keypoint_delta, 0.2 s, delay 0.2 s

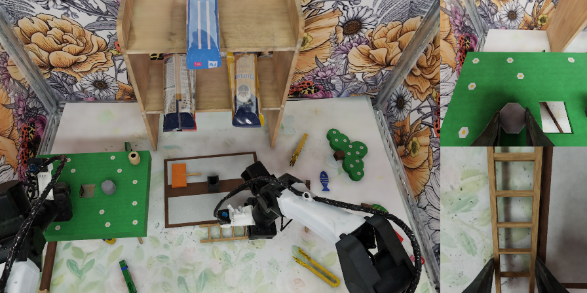R 91 895 290, -25 97 -5, -8 4 100, 49. L -379 733 330, -5 62 79, 100 0 6, 28. Camera 926, 1 85 53, 100 -1 0

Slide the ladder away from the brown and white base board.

R516494466491503519489493509 L500500500472500498527500501
